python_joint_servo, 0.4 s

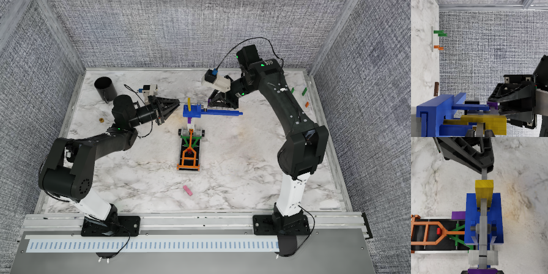R joints 19 111 112 -69 -45 -58, 371 -54 247, 4 75 -66, 100 -6 -1, 19. L joints -14 95 45 49 50 -88, 381 72 224, 43 -90 -1, -1 -2 100, 8. Camera -144 -15 923, 48 -2 -87, -1 -100 2
right.servo_j([0.328, 1.936, 1.959, -1.202, -0.780, -1.019])
right.gripper.move(0.019)
left.servo_j([-0.250, 1.660, 0.781, 0.852, 0.871, -1.539])
left.gripper.move(0.008)

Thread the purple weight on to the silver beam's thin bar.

right.servo_j([0.350, 1.962, 1.981, -1.170, -0.781, -0.998])
right.gripper.move(0.000)
